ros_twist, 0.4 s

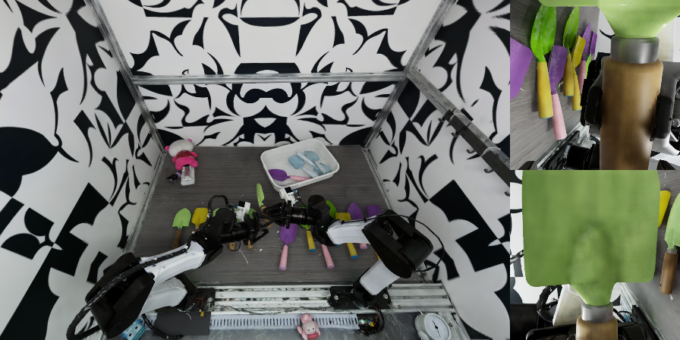R 253 19 168, 17 98 -8, -1 -8 -100, 23. L 205 16 158, 29 -92 -27, 12 -25 96, 74. Camera -120 64 884, 63 -1 -78, -1 -100 0

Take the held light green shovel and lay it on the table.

right_twist: {linear: {x: 0.000, y: 0.000, z: 0.005}, angular: {x: 0.01, y: -0.04, z: 0.00}}
right_gripper: {position: 0.000}
left_twist: {linear: {x: 0.000, y: 0.001, z: 0.000}, angular: {x: 0.01, y: 0.00, z: -0.01}}
left_gripper: {position: 0.074}
